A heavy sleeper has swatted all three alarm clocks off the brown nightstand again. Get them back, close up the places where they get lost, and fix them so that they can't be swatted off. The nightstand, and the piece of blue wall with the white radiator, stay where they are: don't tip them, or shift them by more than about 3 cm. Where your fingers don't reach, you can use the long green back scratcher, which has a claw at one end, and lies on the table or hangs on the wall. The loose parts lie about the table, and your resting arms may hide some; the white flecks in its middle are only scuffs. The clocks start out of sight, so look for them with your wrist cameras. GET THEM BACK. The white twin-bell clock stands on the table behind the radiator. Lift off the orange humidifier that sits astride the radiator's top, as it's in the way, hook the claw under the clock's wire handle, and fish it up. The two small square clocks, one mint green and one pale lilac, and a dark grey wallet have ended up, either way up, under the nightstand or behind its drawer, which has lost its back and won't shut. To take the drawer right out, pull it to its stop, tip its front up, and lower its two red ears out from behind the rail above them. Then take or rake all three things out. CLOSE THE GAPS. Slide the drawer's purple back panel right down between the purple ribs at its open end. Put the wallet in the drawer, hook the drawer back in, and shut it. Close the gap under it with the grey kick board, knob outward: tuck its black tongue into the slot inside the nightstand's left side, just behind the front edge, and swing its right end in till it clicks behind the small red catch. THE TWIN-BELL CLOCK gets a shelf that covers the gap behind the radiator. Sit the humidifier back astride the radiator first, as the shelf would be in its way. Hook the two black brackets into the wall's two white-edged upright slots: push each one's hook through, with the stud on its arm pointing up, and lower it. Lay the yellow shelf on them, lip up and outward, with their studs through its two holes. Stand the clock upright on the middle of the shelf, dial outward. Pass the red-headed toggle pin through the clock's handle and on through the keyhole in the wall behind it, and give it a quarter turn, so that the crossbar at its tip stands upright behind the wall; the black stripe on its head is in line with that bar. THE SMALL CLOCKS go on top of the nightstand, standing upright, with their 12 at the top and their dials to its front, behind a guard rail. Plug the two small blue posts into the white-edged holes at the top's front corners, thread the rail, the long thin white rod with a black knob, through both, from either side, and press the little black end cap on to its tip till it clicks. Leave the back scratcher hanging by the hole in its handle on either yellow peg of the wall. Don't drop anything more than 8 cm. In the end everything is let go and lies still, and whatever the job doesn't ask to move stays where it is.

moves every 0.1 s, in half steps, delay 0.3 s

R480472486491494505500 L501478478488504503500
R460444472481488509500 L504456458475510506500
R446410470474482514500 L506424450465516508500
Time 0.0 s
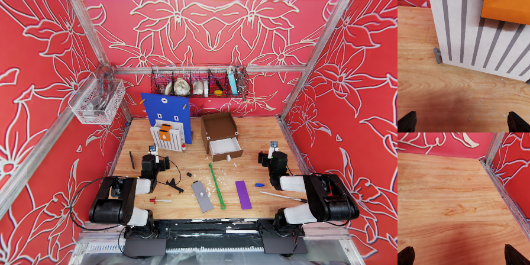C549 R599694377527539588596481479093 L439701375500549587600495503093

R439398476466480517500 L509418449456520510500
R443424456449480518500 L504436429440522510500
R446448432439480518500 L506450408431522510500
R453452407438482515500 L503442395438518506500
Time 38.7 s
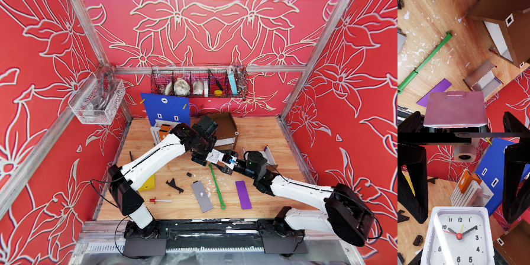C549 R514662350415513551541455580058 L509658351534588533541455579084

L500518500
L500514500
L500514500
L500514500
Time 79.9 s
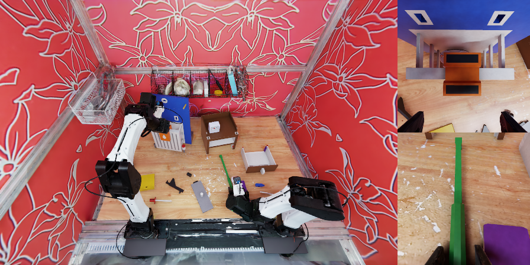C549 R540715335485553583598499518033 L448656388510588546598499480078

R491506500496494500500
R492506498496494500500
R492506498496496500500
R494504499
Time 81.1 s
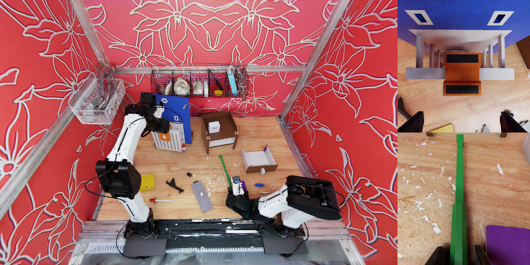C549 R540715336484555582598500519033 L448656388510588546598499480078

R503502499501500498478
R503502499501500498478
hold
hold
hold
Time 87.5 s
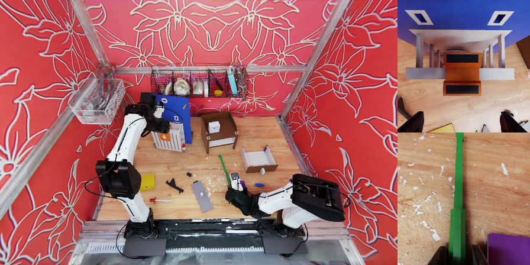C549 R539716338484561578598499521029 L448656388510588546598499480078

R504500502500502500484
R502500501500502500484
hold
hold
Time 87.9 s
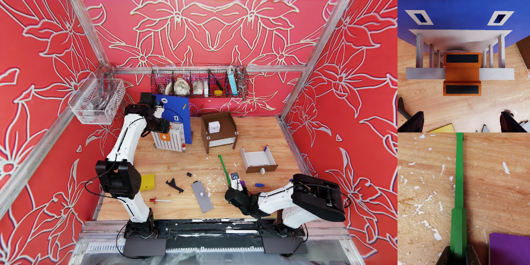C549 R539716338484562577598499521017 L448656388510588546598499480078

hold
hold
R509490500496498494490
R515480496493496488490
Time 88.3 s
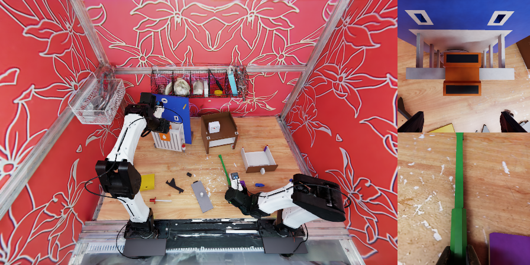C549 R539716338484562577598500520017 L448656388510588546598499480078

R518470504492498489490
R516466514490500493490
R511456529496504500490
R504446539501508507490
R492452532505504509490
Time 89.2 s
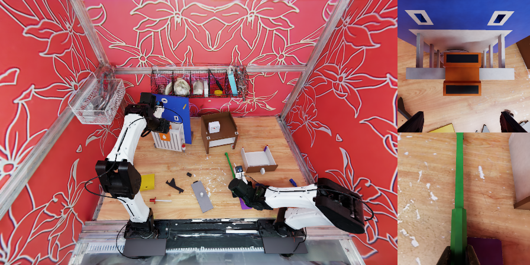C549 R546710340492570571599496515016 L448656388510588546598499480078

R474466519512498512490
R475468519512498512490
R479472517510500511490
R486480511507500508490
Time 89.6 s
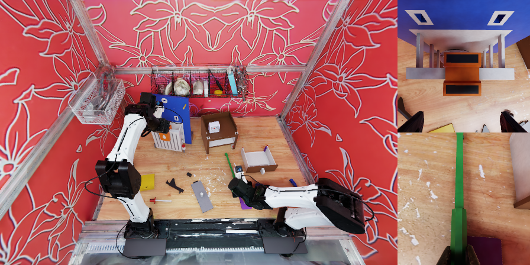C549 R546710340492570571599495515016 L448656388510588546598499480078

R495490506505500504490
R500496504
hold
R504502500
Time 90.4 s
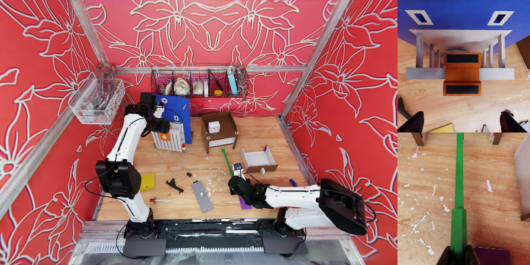C549 R542706343487566574599501517016 L448656388510588546598499480078

R505504498
R505504498
R505504498
R496500509498498499490
R485496522496496498490
R482496534
R474494541497494501490
R475496544499492502490
R475496544501492503490
R472486542503490504490
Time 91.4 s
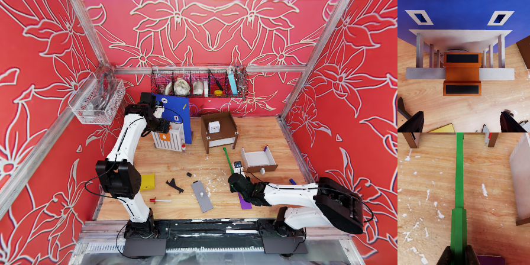C549 R543706346490567574599498514015 L448656388510588546598499480078

R463476540506490507490
R461472546506490507490
R462476553506490507490
R467486562502490505490
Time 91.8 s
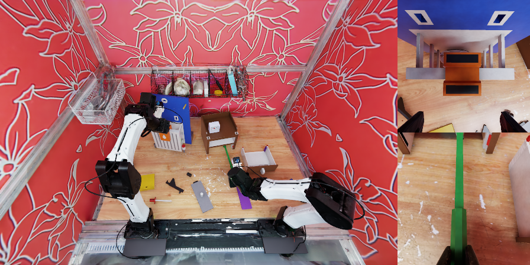C549 R544706352492567574599497514016 L448656388510588546598499480078

R465488570502492505490
R462488573501490507490
R462488573501490507490
R462490571501490507490
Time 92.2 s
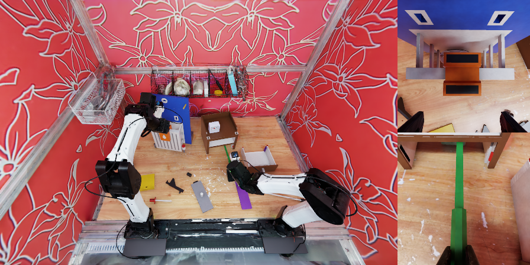C549 R542704360492566575599496514016 L448656388510588546598499480078

R462492571502490505490
R462492573502492505490
R465492574502492505490
R465488565503494508490
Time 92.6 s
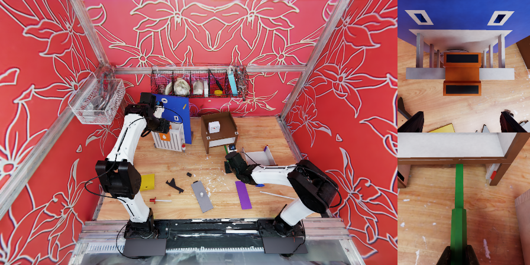C549 R540704371492566575599497514016 L448656388510588546598499480078

R467486555506494511490
R470504537502494510490
R472520527500492509490
R476536518497492505490
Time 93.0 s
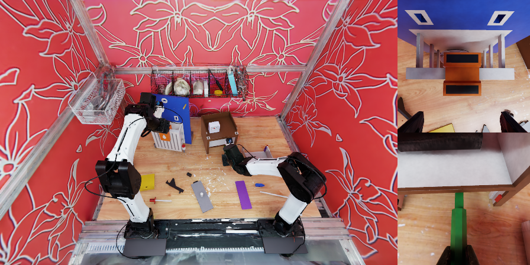C549 R538704381492566574599497513016 L448656388510588546598499480078

R481546509494494504490
R481532507496494505490
R481516507497494505490
R482508496499494506490
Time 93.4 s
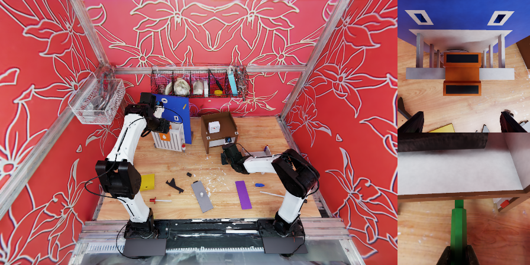C549 R538707384492567574599497513016 L448656388510588546598499480078

R484508486499496506490
R488508474499496506490
R491508467499498506490
R494506455
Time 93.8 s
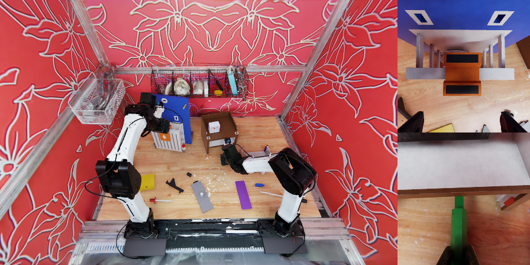C549 R538709384492567573599497513016 L448656388510588546598499480078

R496506447
R500508443
R500508443496498503490
R500508443
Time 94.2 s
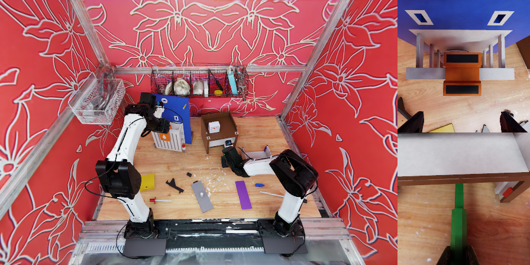C549 R538710380492567574599498513016 L448656388510588546598499480078

R500510443
R503510442
R505510443
R506510441495500502490
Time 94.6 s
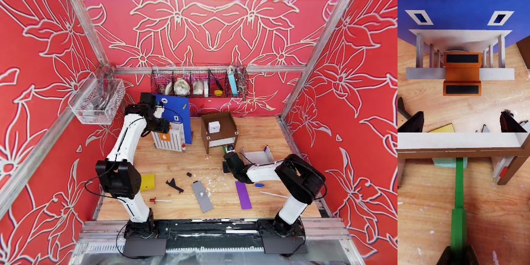C549 R539710372491567574599498513016 L448656388510588546598499480078

R506510441495500502490
R507510442493500501490
R509510443
R511512443
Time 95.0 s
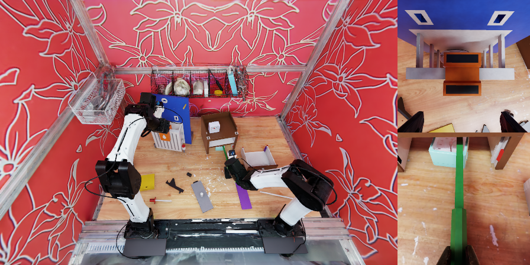C549 R540710364491567574599498514016 L448656388510588546598499480078

R512512442
R512512442496504500490
R513514440
R515514441496504498490
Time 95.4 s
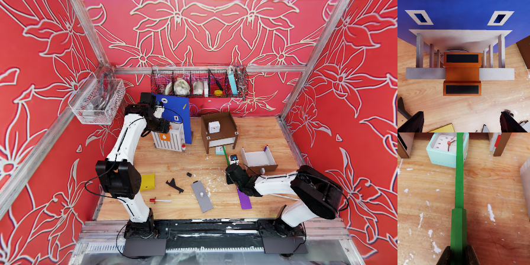C549 R541710356490567574599499514016 L448656388510588546598499480078

R518514442496504498490
R520512443495504497490
R522512444495504497490
R522514444495504497490
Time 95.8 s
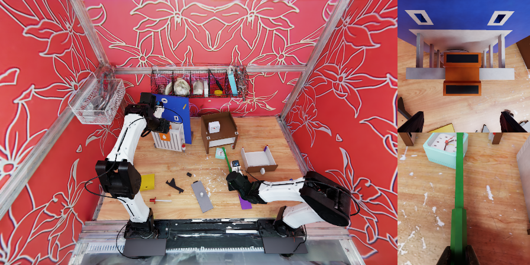C549 R542710348490567574599499514016 L448656388510588546598499480078

R523516442495506496490
R525516443495506496490
R526514444495506496490
R530514446495506496490
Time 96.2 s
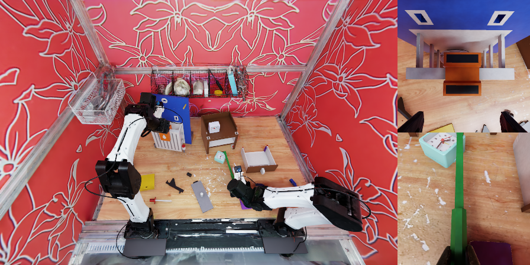C549 R543710340490567574599500514016 L448656388510588546598499480078

R530514446495506496490
R531514448496508494490
R531514453496508494490
R531514462498508495490
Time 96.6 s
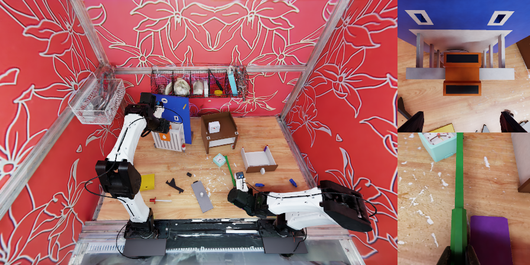C549 R544710332489567573599501514016 L448656388510588546598499480078

R525512470498506495490
R519508478500502496490
R516506481
R510504483501498494490
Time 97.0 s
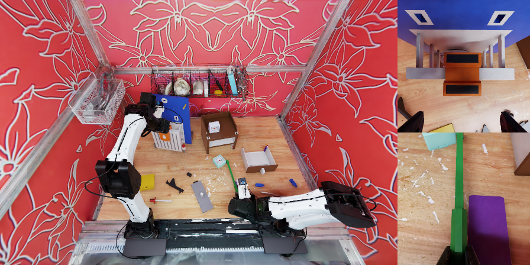C549 R546710325489568573599501514016 L448656388510588546598499480078

R508504482501498494490
R508502484501498494490
R510502489
R509500495
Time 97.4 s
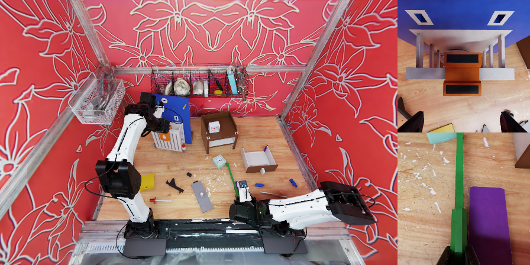C549 R546711322488568572599501515016 L448656388510588546598499480078

R509500500
R507500499
R507500499
R507500499
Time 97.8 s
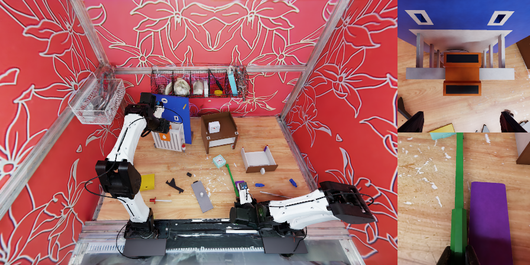C549 R546711320488569572599501516016 L448656388510588546598499480078

R506500501
hold
hold
hold
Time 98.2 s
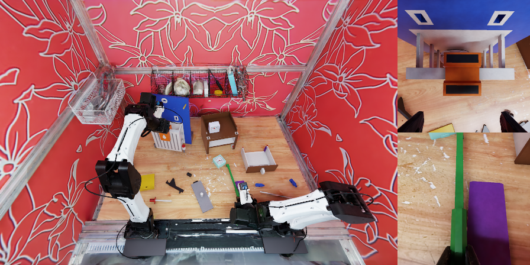C549 R546711320489568572599500516016 L448656388510588546598499480078

R496498500
hold
hold
hold
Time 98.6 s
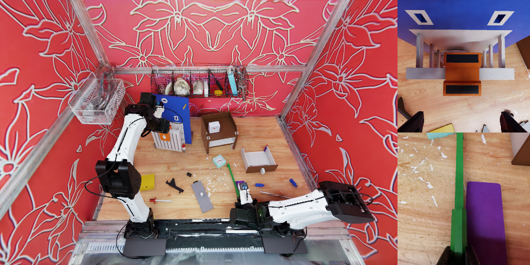C549 R547711320490568572599498515016 L448656388510588546598499480078

hold
R513476495498492490490
R527454490498486481490
R508422506499482488490
R492408523500482496490
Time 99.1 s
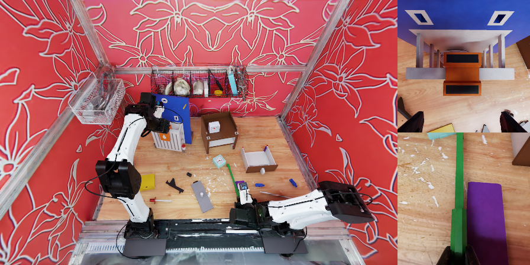C549 R547711320490568572599498515016 L448656388510588546598499480078

R482414549500484500490
R476424561499486502490
R475454563498486499490
R467474555498484499490
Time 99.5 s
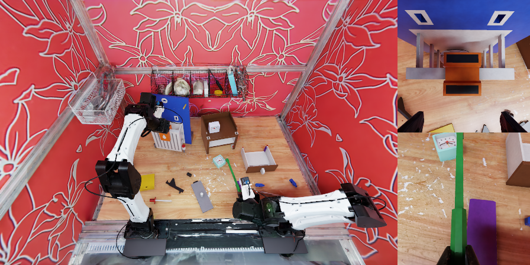C549 R546697323485566573598500520015 L448656388510588546598499480078

R465488546499482502490
R467492529498482504490
R468490525498488508490
R473490525498492508490
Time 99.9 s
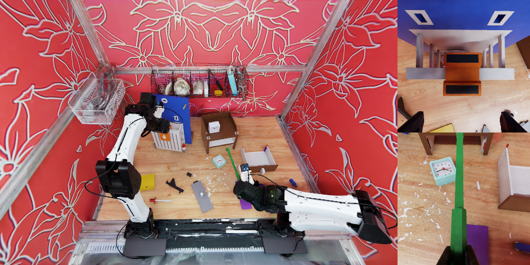C549 R546690334488566574598498518016 L448656388510588546598499480078

R478490527498496508490
R480490524500496509490
R479488521500494509490
R479490521500496509490
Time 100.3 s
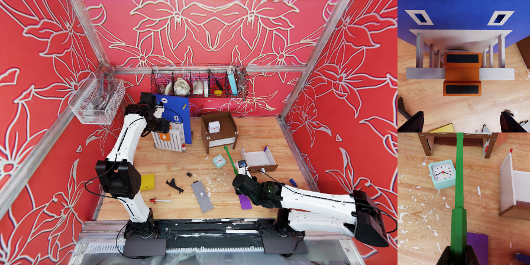C549 R545691338488567573598496520016 L448656388510588546598499480078

R481488522500496509490
R479488521500496509490
R480488515499494511490
R478488510501494512490
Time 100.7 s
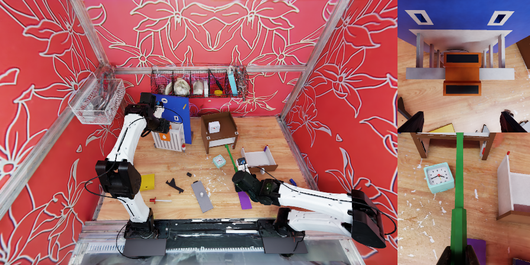C549 R546691341490568573598495518016 L448656388510588546598499480078

R477490507501494512490
R478490505501494512490
R480490506500494509490
R480490504500494509490
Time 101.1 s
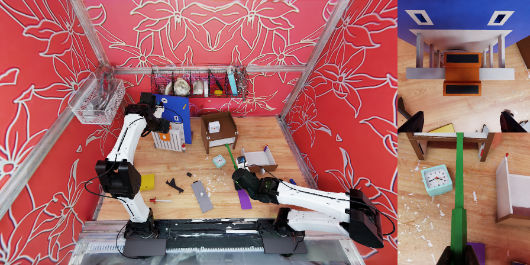C549 R546691342491568573598495517016 L448656388510588546598499480078

R482492505500494509490
R488494503501496507490
R492496503
R497498501
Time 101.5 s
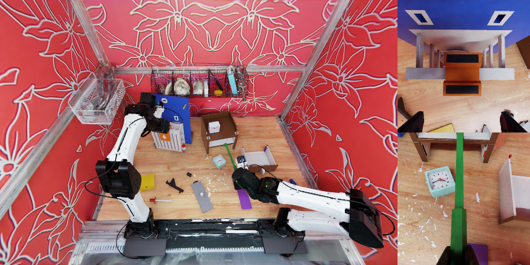C549 R544690343488567573598497519016 L448656388510588546598499480078

hold
hold
hold
R492496512500498500490
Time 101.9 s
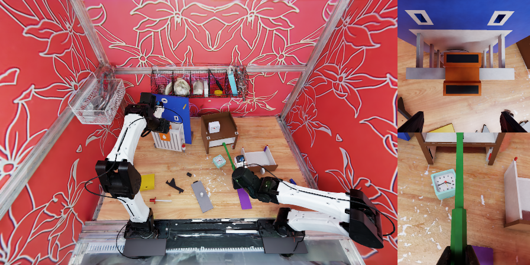C549 R543689343485567573598500520016 L448656388510588546598499480078

R482492525501494503490
R478490538
R479492545504496502490
R479490545504496502490
R480490543505496503490
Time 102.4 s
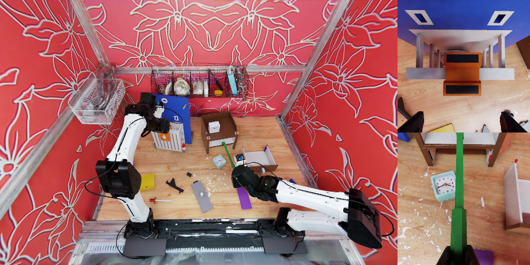C549 R542689345485567573598500520016 L448656388510588546598499480078

R480488543507494503490
R479488545507494503490
R476490555505494503490
R474492565504496502490
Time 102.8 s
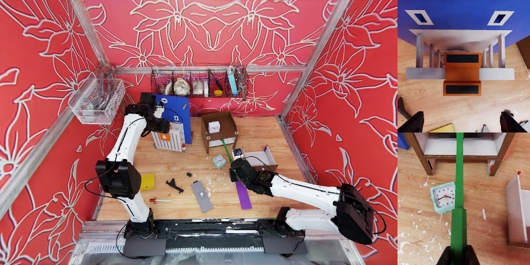C549 R541688352485566574598500520016 L448656388510588546598499480078

R474492570
R476494570504496502490
R477496569504496502490
R477496569504496502490
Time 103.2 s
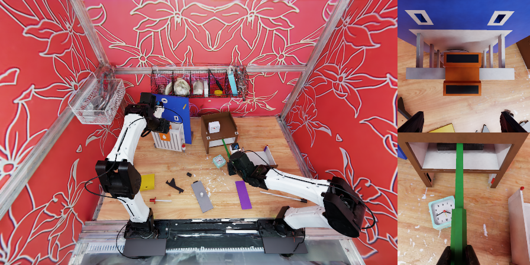C549 R539688361485565575598500521016 L448656388510588546598499480078

R477498569
R477498569
R482506553499498502490
R487510538496498500490
